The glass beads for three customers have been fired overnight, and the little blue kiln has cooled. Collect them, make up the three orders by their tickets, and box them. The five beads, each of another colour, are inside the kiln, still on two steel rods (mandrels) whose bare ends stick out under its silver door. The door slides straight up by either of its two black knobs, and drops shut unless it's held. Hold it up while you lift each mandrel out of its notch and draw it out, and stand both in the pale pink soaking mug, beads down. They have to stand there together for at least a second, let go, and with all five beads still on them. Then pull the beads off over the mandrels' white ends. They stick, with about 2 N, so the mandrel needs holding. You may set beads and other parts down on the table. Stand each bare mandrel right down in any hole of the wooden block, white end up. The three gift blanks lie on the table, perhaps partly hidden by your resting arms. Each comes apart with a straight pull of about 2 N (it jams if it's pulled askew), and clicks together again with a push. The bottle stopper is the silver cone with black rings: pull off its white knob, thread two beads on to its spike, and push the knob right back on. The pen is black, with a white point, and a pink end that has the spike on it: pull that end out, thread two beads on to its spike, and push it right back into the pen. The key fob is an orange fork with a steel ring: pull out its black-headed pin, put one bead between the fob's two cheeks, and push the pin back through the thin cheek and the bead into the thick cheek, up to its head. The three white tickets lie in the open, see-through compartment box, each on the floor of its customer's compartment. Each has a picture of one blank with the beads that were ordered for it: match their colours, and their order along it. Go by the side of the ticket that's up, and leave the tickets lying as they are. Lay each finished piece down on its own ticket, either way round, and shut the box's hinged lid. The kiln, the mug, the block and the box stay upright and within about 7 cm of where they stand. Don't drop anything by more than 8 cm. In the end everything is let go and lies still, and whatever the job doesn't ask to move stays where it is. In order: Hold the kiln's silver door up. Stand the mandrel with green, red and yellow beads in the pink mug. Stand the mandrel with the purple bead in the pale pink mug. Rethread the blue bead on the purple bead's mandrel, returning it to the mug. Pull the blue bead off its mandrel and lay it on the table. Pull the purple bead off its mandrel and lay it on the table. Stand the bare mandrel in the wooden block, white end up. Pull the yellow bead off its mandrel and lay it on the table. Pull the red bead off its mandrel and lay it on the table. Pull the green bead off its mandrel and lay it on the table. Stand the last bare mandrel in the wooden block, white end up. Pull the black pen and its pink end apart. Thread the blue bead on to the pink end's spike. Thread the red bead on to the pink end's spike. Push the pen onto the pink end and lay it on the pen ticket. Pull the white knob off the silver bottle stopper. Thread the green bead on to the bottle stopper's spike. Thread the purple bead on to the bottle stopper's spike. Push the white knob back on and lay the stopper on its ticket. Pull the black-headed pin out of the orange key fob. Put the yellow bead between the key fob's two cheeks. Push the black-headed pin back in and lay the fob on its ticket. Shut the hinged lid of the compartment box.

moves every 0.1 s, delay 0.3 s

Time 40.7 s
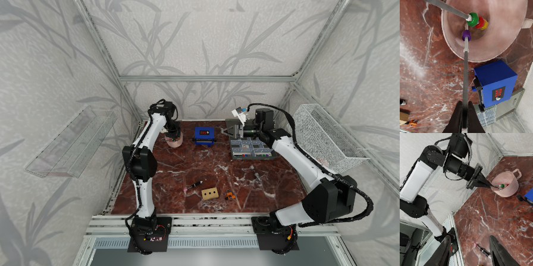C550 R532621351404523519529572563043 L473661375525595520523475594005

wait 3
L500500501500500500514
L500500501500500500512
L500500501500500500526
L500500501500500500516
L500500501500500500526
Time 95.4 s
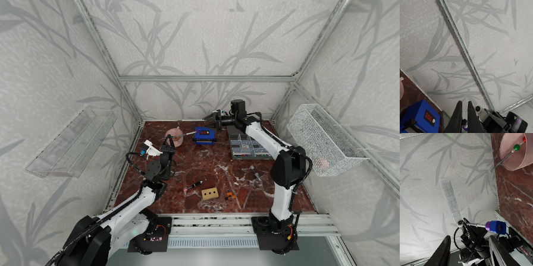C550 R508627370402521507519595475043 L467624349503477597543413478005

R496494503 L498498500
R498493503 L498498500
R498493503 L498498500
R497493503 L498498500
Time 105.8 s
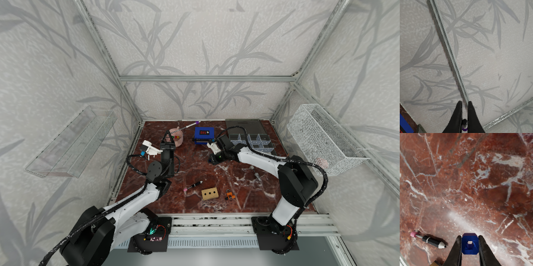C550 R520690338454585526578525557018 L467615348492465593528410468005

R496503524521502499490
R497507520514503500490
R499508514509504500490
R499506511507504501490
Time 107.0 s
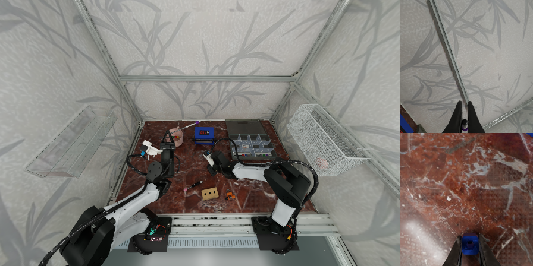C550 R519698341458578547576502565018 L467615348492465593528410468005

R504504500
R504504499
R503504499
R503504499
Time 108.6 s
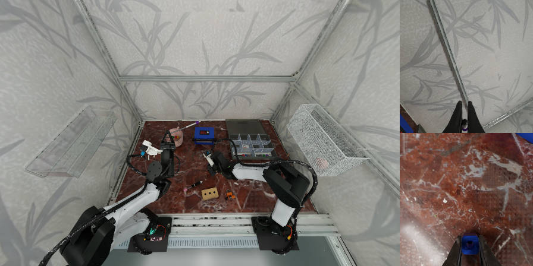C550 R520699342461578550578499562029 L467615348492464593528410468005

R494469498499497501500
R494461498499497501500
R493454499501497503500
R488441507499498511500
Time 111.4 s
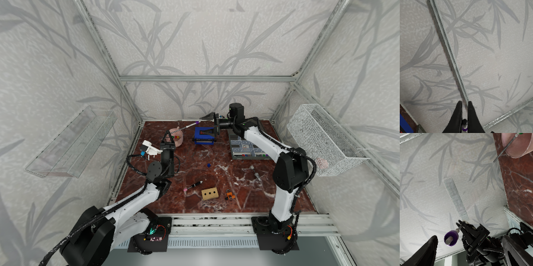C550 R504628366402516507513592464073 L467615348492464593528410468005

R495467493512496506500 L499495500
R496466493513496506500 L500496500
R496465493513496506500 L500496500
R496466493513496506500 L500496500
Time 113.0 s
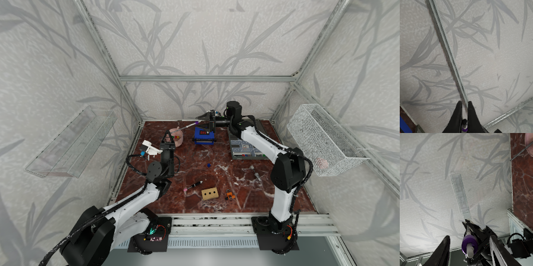C550 R501619365401509507508597476044 L467614348492464593528410467005

R500504501
R500503501
R500503501
R500502501
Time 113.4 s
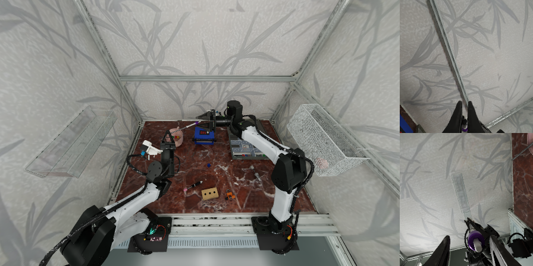C550 R501619365401510507508597476044 L467615348492464593528410468005

R500502501
R500502501
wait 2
R499503500
R499504500
R499505500
R500506500
R500507501500501500460
R500506501500501500460
R500506501500501500476
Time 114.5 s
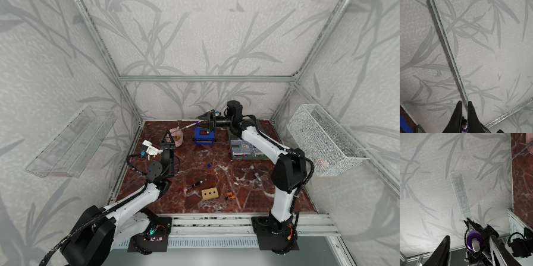C550 R501619365401510507508597475044 L467615348492464593528410468005

R500506501500501500484 L500502500
R500506501500501500484 L500502500
R500505501500501500484
R500503501
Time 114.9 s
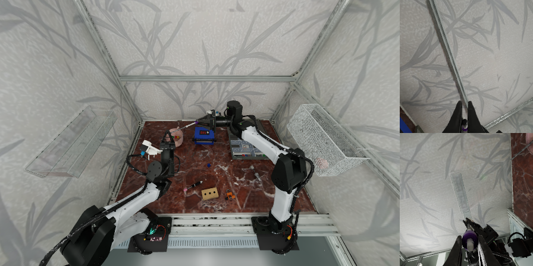C550 R501619365401510506508597475017 L467614348492464593527409467005

hold
R508502505
R516502510
R520503512
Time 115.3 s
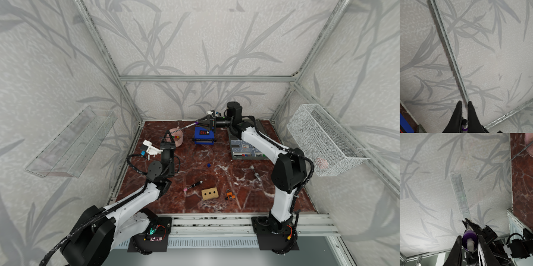C550 R501621365401510507508597476017 L467615348492465593528409468005

R522503513
R518504511
R511504507
R507504505
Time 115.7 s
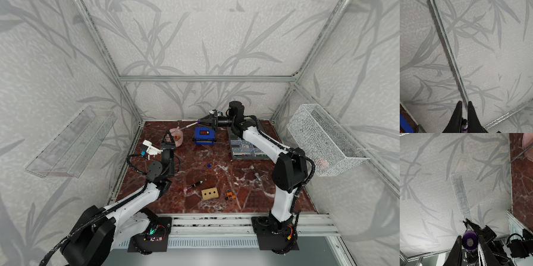C550 R505620368401509508507597476017 L467615348492465593528409468005

R505504503499497499490
R505504504499497499490
R507503506499497499490
R507503507499497500490
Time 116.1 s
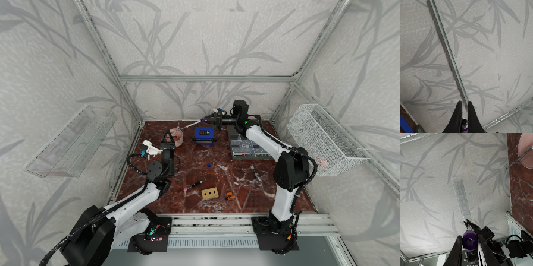C550 R509621370401509510507597476017 L467615348492465593528409468005

R507505507499497500490
R503507505498497499490
R500508504498497499490
R498508503498497499490
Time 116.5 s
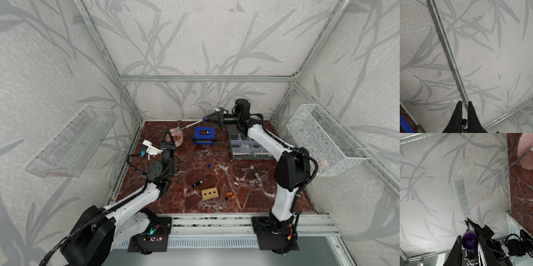C550 R512620371401509510507597477017 L467615348492465593528409468005

R498509503498497500490
R498509503498497500490
R498509504498497500490
R498508504498498500490
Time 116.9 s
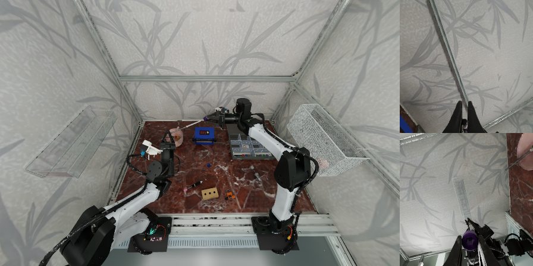C550 R513619371401509510507597477017 L467615348492464593528410468005

R500504502
hold
R501497499
R500498500
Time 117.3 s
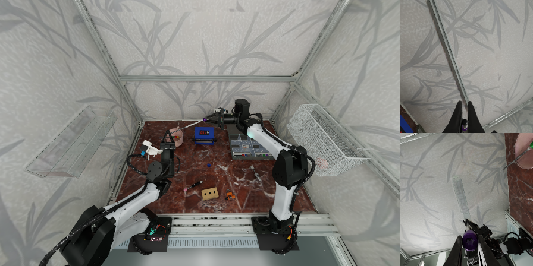C550 R512622372401510507508596475017 L467615348492464593528409468005

hold
hold
hold
hold
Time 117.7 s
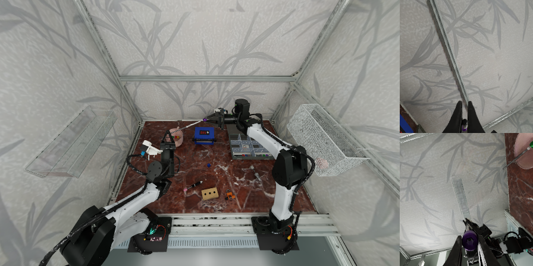C550 R512622372401509507507597475017 L467615348492464593528409468005

R501507496503499496490
R503513492506498493490
R506530482514497485490
R509545473521496478490
R512555465527495472490
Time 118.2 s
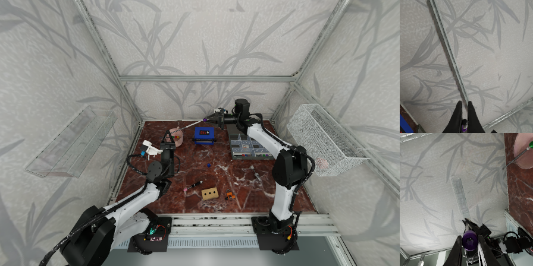C550 R512623372401512507510597477017 L467615348492464593528409468005

R516560459531494468490
R515563454533492466490
R515566455535491465490
R517567458535492465490
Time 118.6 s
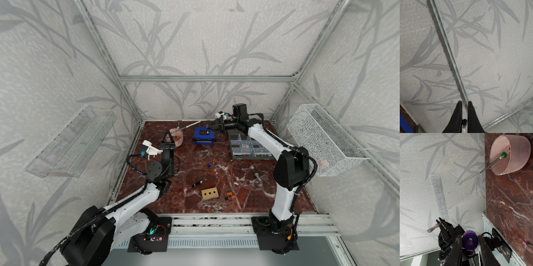C550 R516638365406532508532595496017 L467615348492464593528409468005

R519565463536492465490
R520562467537493465490
R519558473539493466490
R518556476540493467490
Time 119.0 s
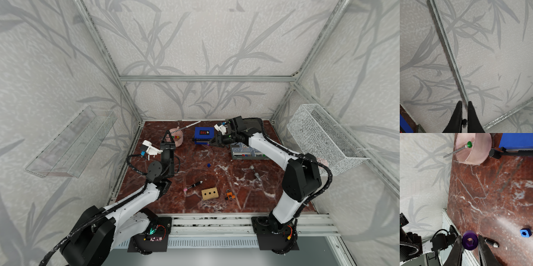C550 R519659349420559511560576525017 L467615348492464593528410468005

R518554479540494467490
R518550484538495470490
R517545488536496472490
R514534500529499481490
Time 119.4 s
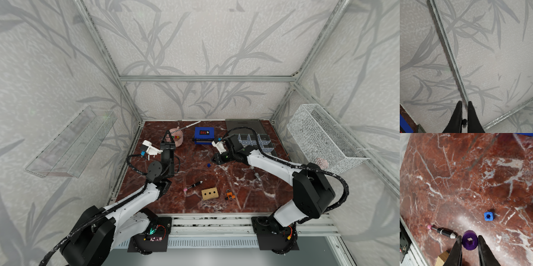C550 R524682334445579527576535555017 L467615348492464593528410468005

R509525507522501489490
R506518513515503496490
R505519511510503498490
R505517506506502499490
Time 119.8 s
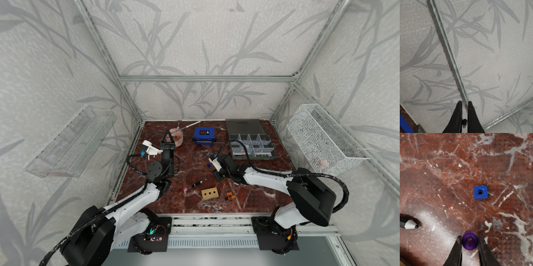C550 R526694328458581541576507565017 L467615348492464593528410468005

R504515503504502499490
R504510502503502499490
R505508500
R507508498
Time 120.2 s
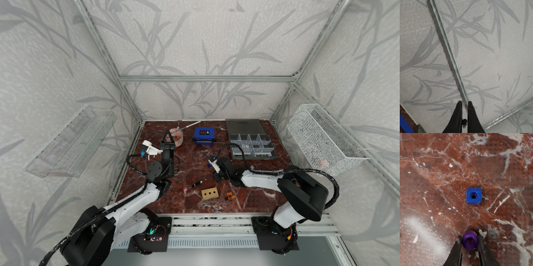C550 R526698331459579546577503564017 L467615348492464593528410468005

R507508497
R507509497
R507509497
R506508497
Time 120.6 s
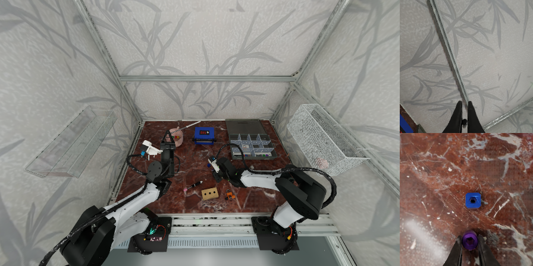C550 R526698332459578548577502564017 L467615348492464593528410468005

R506508496
R506508496498501497490
R506508496498500497490
R506508496498500497490
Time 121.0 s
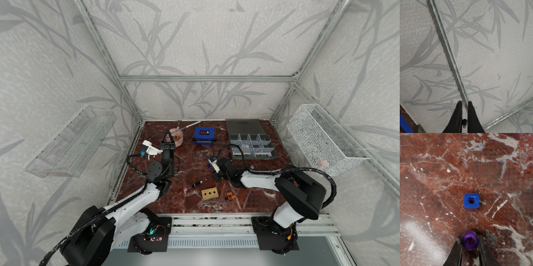C550 R526698332458576550578501563017 L467615348492464593528410468005

R505508496498500497490
R504505497497500497514
R502503498497500497506
R501501499497500498526
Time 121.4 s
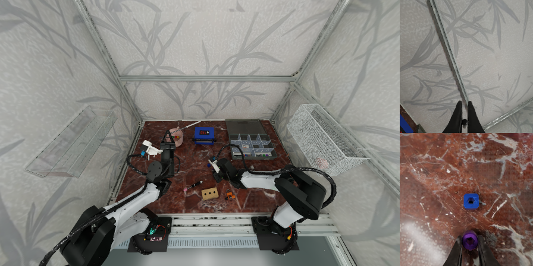C550 R526698332458576550578501563017 L467615348492464593528410468005

R496495501498500499518
R496482500498500500512
R495469499
R495461499
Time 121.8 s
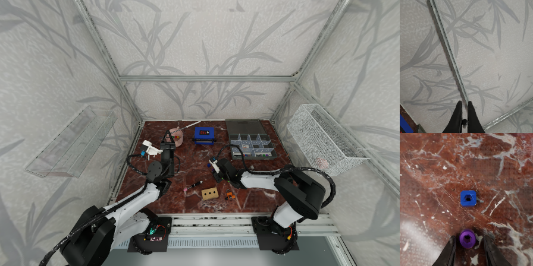C550 R527699333461577551579499562043 L467615348492464593528410468005

R492454501501498504500
R487445509498500510500
R484440514494501516500
R482429521486503525509
